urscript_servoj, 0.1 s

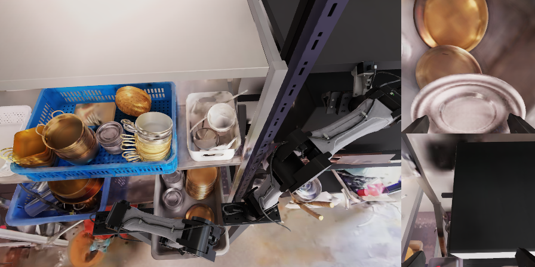R joints -65 90 97 -62 -49 -49, 270 -505 773, 84 -1 -54, -1 -100 1, 92. L joints -109 166 37 46 -11 -53, -28 38 173, 15 -16 -98, -83 -55 -3, 82. Camera -175 -36 1307, 53 -3 -85, -7 -100 0
servoj([-1.1394, 1.5680, 1.6888, -1.0887, -0.8547, -0.8599]) # right
rq_move(0) # right
servoj([-1.9042, 2.8966, 0.6392, 0.8058, -0.1907, -0.9186]) # left
rq_move(29) # left

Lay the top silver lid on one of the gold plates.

servoj([-1.9049, 3.1241, 0.6716, 1.0353, -0.2400, -0.9063]) # left
rq_move(0) # left
